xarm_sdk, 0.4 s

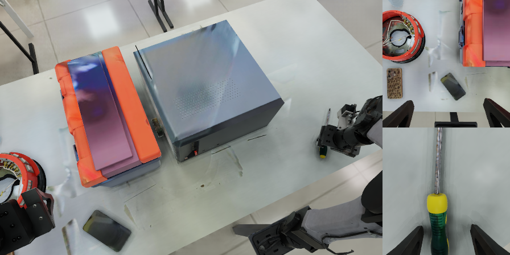R 177 -506 20, 14 -19 -97, -70 -71 3, 63. L 270 276 311, 46 0 -89, 3 -100 1, 92. Camera 135 15 713, 37 -16 -91, -40 -92 0
right.set_servo_cartesian([177.3, -506.4, 19.6, 178.1, -13.6, -44.4])
right.set_gripper_position(578)
left.set_servo_cartesian([270.1, 276.1, 310.8, 179.2, -27.7, 2.1])
left.set_gripper_position(850)

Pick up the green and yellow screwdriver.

right.set_servo_cartesian([178.6, -505.2, 13.6, 178.6, -13.6, -44.1])
right.set_gripper_position(587)
